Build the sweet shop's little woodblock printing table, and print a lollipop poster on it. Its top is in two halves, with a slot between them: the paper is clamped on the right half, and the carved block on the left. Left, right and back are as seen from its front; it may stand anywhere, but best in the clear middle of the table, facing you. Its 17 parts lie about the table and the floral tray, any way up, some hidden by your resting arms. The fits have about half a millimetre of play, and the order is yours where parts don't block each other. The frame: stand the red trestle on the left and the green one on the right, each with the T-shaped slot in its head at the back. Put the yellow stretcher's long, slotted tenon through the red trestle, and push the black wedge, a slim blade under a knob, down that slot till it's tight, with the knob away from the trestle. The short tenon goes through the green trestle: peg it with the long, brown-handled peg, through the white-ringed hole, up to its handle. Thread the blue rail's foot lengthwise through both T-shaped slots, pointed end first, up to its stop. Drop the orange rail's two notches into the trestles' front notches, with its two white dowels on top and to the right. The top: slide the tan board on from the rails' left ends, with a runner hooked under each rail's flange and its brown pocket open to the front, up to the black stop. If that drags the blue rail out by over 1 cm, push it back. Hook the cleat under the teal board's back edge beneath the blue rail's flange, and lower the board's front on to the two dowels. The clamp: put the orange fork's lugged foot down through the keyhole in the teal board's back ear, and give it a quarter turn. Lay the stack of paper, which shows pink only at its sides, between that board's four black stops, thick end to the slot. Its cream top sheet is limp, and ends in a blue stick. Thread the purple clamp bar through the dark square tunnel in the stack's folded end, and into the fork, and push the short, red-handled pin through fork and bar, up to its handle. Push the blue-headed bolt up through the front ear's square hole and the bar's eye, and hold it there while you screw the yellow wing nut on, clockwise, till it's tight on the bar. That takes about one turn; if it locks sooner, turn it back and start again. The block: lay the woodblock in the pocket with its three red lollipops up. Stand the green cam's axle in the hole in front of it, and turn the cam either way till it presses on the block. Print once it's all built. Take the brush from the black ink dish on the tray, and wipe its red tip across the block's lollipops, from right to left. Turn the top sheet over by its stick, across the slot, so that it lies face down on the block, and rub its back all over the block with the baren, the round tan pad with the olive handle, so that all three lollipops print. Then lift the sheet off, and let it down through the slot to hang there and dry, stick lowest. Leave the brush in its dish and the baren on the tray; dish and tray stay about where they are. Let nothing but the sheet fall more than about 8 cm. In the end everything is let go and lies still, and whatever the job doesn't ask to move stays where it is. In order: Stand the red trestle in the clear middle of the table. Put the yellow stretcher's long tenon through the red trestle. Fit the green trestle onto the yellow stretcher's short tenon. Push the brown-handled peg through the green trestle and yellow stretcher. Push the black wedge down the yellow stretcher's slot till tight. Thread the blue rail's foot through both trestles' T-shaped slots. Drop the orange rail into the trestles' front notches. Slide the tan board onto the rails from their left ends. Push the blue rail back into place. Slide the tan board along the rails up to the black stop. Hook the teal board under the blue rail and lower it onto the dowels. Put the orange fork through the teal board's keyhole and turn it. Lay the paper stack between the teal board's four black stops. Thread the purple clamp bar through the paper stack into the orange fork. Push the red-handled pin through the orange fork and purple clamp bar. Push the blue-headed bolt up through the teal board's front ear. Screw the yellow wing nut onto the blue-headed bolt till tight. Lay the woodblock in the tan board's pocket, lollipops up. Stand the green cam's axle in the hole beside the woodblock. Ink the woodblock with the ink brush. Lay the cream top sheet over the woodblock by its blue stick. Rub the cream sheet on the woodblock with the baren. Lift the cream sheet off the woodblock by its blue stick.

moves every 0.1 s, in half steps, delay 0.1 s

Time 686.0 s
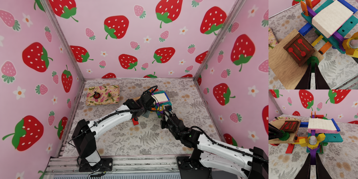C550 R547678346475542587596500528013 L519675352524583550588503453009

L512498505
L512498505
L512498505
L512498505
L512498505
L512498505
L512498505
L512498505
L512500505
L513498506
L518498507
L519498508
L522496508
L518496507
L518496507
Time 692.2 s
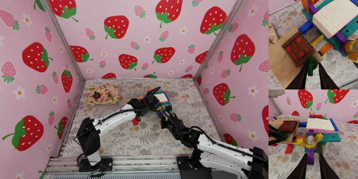C550 R548679346476543587596499527031 L519676352518585550591506459030

L503490505
L503494505
L502498507
L503500505
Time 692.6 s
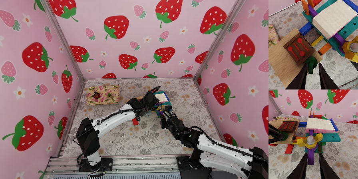C550 R548679346476543587596499527031 L519675352518584551591505458030

L503500505
L502500504
hold
L499504502
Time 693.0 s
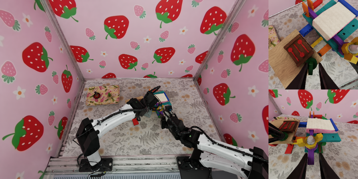C550 R548679346476543587596499527031 L520674353519583552591505459030

L499504502
L497504500
L498504499
L498504499
R502492486 L497486485
R505486473 L493466474
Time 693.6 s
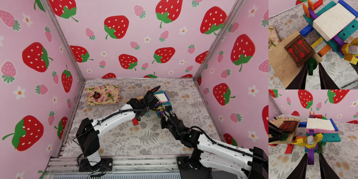C550 R547679346476543587596499527031 L520674353519583552591505459030

R512478461 L474448462499500502510
R521474460503502503500 L458432454498498499510
R517480464506504502500 L429440464497494497505
R511488468510504501500 L411458475497490497500
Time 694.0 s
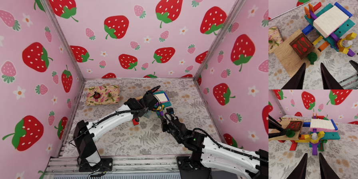C550 R547674339472540587595501530031 L516666348520582553591505458039

R505494470511506499500 L404478484493490499500
R510500482508506499500 L425504489491492505500
R505506488508508499500 L432518497489494504500
R498508490510508501500 L432526503489494501500
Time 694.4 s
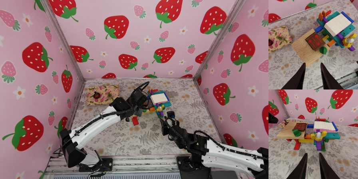C550 R545671335470536589595501531031 L504660348519581555593503464039

R486510486513506500500 L417528511490492499500
R479508490513506503500 L418518523494492495500
R478506495515506504500 L427518528496494492500
R477502496515506507500 L433522533498494490500
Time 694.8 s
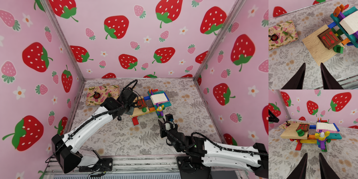C550 R540672332470531590595499532031 L488663352514583555596502472039

R487502500510506506500 L464520522498500493500
R499496502508506506500 L467520524501500493500
R509498505506506505500 L463520532502500491500
R507502504504504501500 L445526540502496491500
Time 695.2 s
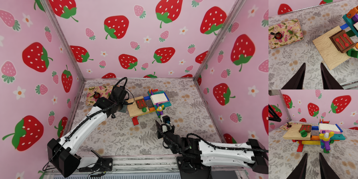C550 R538672331470528591595500531031 L479666356513582555597501477039

R509504502 L439524548505494491500
R509508502 L444524547508496491500
R507508501 L446522549508498491500
R504504501 L470512535506502492500
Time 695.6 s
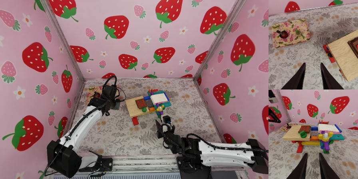C550 R538672332471527592595500530031 L466671363509581557599500485039

L472512536508502494500
L465520541508502494500
L449532546506498492500
L438536552505496494500
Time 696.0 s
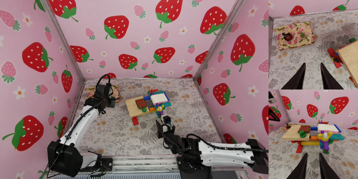C550 R539672332471526592595500530031 L457672369507578562599499490039

L444538555507498495500
L447538557507500495500
L445538556508500496500
L442536556508500496500
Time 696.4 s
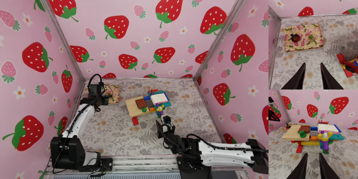C550 R539672332471526592595500530031 L445677377503576565600499496039

L444538555510502498500
L445540556510502498500
L447542557510502498500
L447542557510502498500
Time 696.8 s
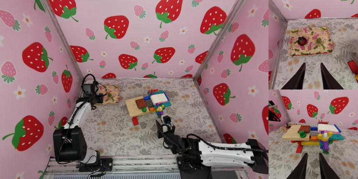C550 R539672332471526592595500530031 L433682384499574567600501500039

L448546558510502498500
L450546562510502498500
L456542562510504498500
L470524551510504498500
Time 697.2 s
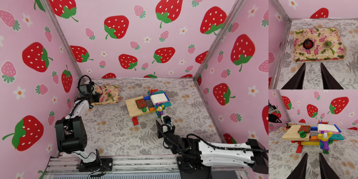C550 R539672332471526592595500530031 L423691391497574568600502503039

L479512550513506498500
L484506550513506498500
L486512548511506496500
L486520541507504495500
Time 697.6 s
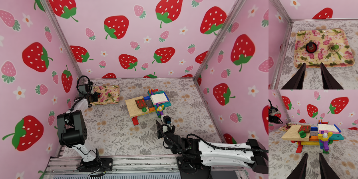C550 R539672332471526592595500530031 L419694396496571570600503503039

L490518533507504495500
L493512530507504495500
L494510529505504497500
L494510529505504497500
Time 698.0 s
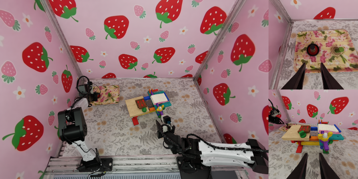C550 R539672332471526592595500530031 L418696399496571570600502504039

L492512528505504497500
L492514525504504495500
L496510520504504495500
L499506517504504495500
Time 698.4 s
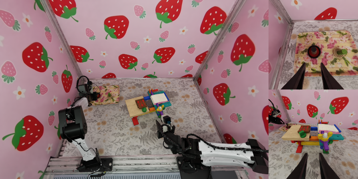C550 R539672332471526592595500530031 L416698401495570571600503504039

L503504515504504495500
L502504513504504495500
L502506513504504495500
L502506513502504494500
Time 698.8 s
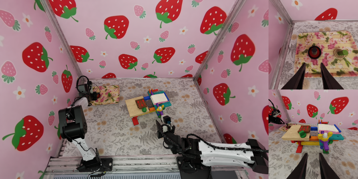C550 R539672332471526592595500530031 L416697401495570572600503504039

L502506510501504496500
L502504507
L502500504
hold
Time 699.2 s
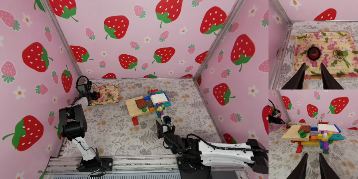C550 R539672332471526592595500530031 L416698402498570572600501502039

hold
hold
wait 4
L501516517
L501528530
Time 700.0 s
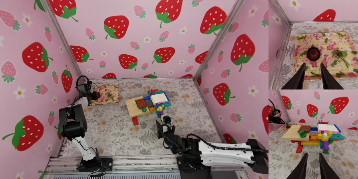C550 R539672332471526592595499530031 L416698403498569572600501502039

L504534535
L505532531
L504520527
L504510527
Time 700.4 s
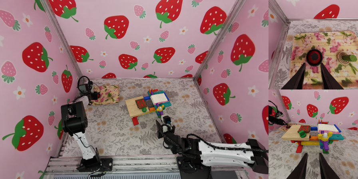C550 R539672332471526592595499530031 L415705408498570571600500502039

L506508524
L509508518
L510508516
L510510516
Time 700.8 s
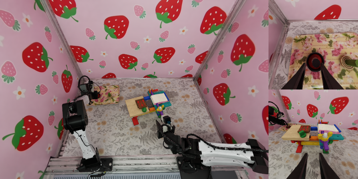C550 R539672332471526592595499530031 L415706410498570572600501502039

L510510516
L508512515
L508508509
L509504505
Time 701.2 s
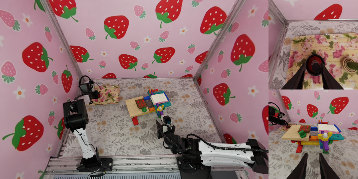C550 R539672332471526592595499530031 L415708412498570572600501502039

L510502503
L510500503
L510500503
L509502502
L509502502
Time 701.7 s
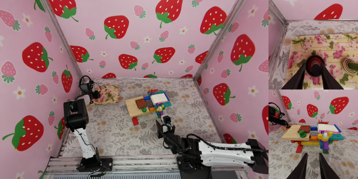C550 R539672332471526592595499530031 L415708413498569572600501502039

hold
hold
hold
hold
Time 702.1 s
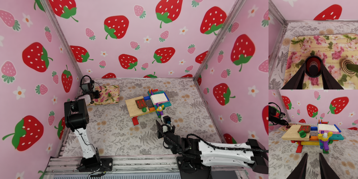C550 R539672332471526592595499530032 L416708413497569572600501503039

hold
hold
L498502499498502499461
L498502499498502499461
L498500499498502499483
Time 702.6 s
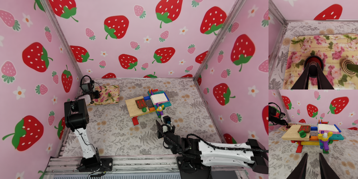C550 R539672332471526592595499530032 L416708413497569572600501503017

L501500498500502500483
L501500498498502499483
L501484498
L500468497
L501456498
L503446497
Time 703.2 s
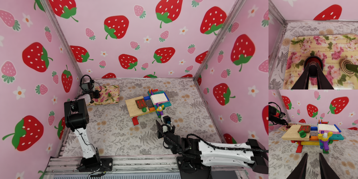C550 R539672332471526592595499530032 L416707413498570571600500502017

L504450495
L502454494
L502458494
L500456497507500501490
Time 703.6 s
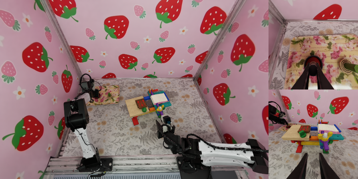C550 R539672332471526592595499530032 L416706413499572569600500502017

L501454498509500502490
L500454500509500502490
L500460500509500502490
L500480497
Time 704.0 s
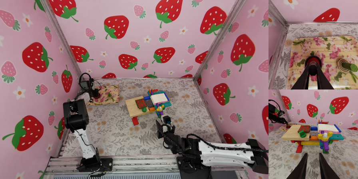C550 R539672332471526592595499530032 L416701413498570572600500502017

hold
L503512497
L501514496
L500514497
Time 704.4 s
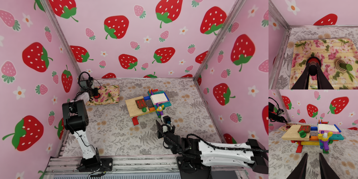C550 R539672332471526592595499530032 L416699413498569572600501502017

L500512497
L500508500
L500506503
L500504503
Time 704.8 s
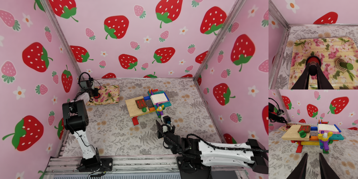C550 R539672332471526592595499530032 L416700413498569572600501502017

L500502503
L499504502
L499504502
L499506502
L534472503498510499490
L567436507498518499490
L598406504500526500490
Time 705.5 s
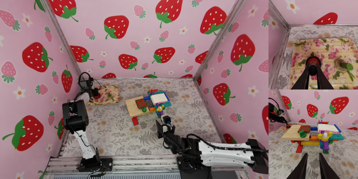C550 R539672332471526592595499530032 L418700413500570571600500501017

L618378505503532500490
L623368491504534501490
L618372484502532501490
L618386471499534502490
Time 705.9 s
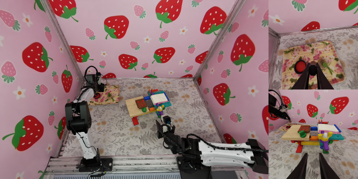C550 R539672332471526592595499530032 L438683415512568572599500484017

L622398464496534502490
L609418458496532502490
L593428455496528502490
L581432456497526500490
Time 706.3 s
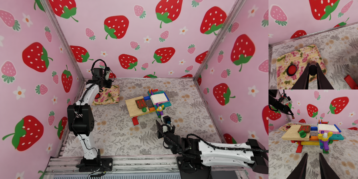C550 R539672332471526592595499530032 L456672413523569569595500468017

L555442465499518502490
L558440465502518501490
L565438460503520500490
L577432455503524500490
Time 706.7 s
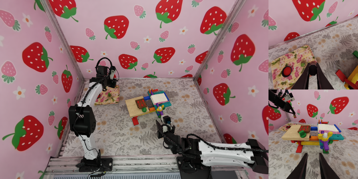C550 R539672332471526592595499530032 L465669409529570565591500459017

L562436463506522500490
L562436461506522500490
L564440455504522501490
L574440450503526500490
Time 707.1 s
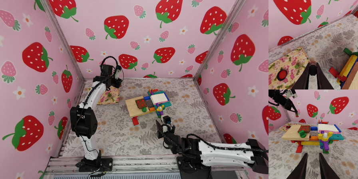C550 R539672332471526592595499530032 L476664406536570562587500450017

L564442455506522500490
L561444452506522500490
L559448448506522500490
L570448441503526500490
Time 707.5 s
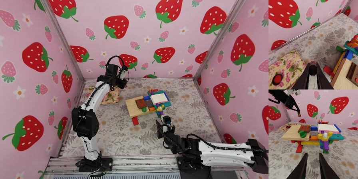C550 R539672332471526592595499530032 L487661401542570557581500441017

L558450450504524498490
L558452447504524498490
L559458442504524498490
L567460433506528500490
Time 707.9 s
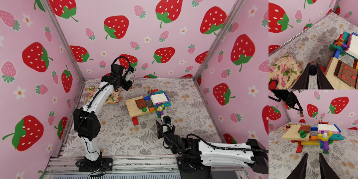C550 R539672332471526592595499530032 L497659395548570552574499432017

L557460441506524500490
L553466437504524498490
L551476436503524500490
L559484427503528500490
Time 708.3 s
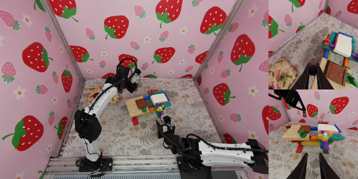C550 R539672332471526592595499530032 L507657388554569547565501424017

L547486435501524498490
L544492435501524498490
L536492442504522498490
L536492442504522498490
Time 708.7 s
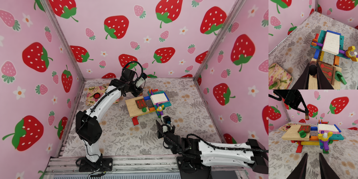C550 R539672332471526592595499530032 L515660379559571539556499417017

L535486446505520497490
L530480455507518495490
L520478467507514495490
L511484478507510495490
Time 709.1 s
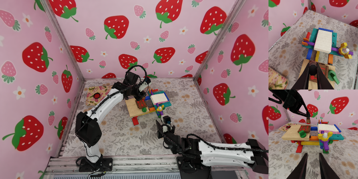C550 R539672332471526592595499530032 L520661373562571534549499413017

L506488484505506497490
L502494486505506497490
L503492487505504497490
L503492487507504495490
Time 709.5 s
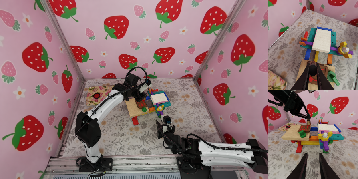C550 R539672332471526592595499530032 L520664372562571533548499412017

L502490488507504495490
L502484488507504495490
L503476490507504495490
L503478490505504497490
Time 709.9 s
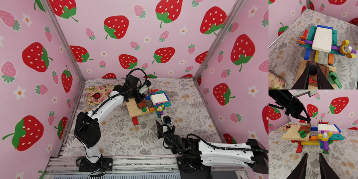C550 R539672332471526592595499530032 L520666372562570534548500412017

L502478488505504497490
L502478488504504498490
L502478488504504498490
L502480488
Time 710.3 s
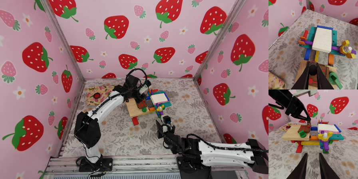C550 R539672332471526592595499530032 L521665372563570534548500412017

L501484490
L501492493
hold
L500504497
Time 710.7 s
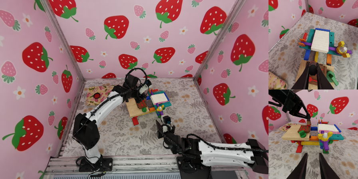C550 R539672332471526592595499530032 L521663371564568535546502411017

L498504499
hold
hold
hold
